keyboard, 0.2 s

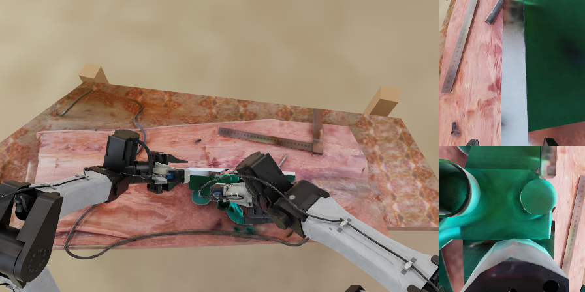R 76 768 295, -19 85 49, 3 -49 87, 92. L -99 830 368, 80 53 26, -4 49 -87, 45. Camera 893, 0 88 47, 100 0 0

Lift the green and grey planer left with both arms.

R> x40 L> r1 x44
